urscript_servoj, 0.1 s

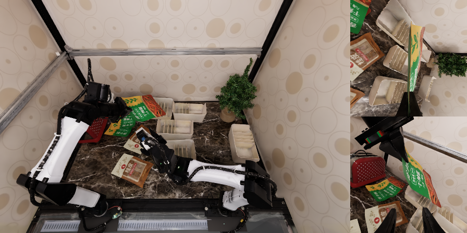R joints 71 82 57 22 41 -19, 252 67 316, 87 49 -4, 47 -81 35, 37. L joints -20 85 102 -61 14 -58, 356 155 347, 59 -43 -68, 33 -64 69, 2. Camera -123 -58 889, 63 0 -78, 0 -100 0
servoj([1.2456, 1.4352, 0.9957, 0.3876, 0.7134, -0.3329]) # right
rq_move(156) # right
servoj([-0.3441, 1.4775, 1.7803, -1.0691, 0.2489, -1.0087]) # left
rq_move(250) # left

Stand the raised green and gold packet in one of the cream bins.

servoj([1.2364, 1.4378, 0.9987, 0.4509, 0.7117, -0.3784]) # right
rq_move(155) # right
servoj([-0.3409, 1.4835, 1.7852, -1.0814, 0.2629, -0.9937]) # left
rq_move(255) # left
